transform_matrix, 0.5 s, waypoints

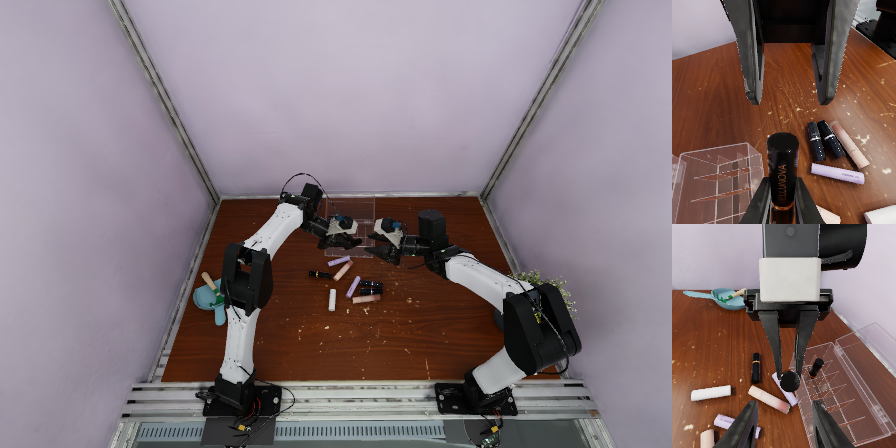R 366 -46 196, 30 91 -29, 95 -27 15, 40. L 394 9 157, -16 -83 -53, -95 28 -15, 18. Camera -116 46 872, 64 1 -77, -1 -100 -2
right matrix: -0.056 0.951 0.305 0.366 0.321 -0.272 0.907 -0.046 0.945 0.148 -0.290 0.196; gripper: 0.040
left matrix: -0.277 -0.948 -0.159 0.394 -0.481 0.280 -0.831 0.009 0.832 -0.154 -0.533 0.157; gripper: 0.018

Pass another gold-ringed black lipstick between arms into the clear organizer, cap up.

right matrix: -0.065 0.947 0.316 0.370 0.317 -0.280 0.906 -0.042 0.946 0.159 -0.282 0.200
left matrix: -0.286 -0.944 -0.163 0.392 -0.456 0.283 -0.844 0.010 0.843 -0.167 -0.511 0.170; gripper: 0.000
